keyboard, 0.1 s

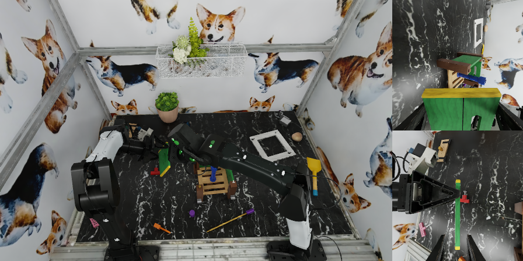R -95 644 427, -52 72 46, 85 51 17, 27. L -157 714 485, 84 52 16, 52 -85 6, 81. Camera 891, -1 76 64, 100 1 0

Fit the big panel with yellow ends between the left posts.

R> x1 L> x42
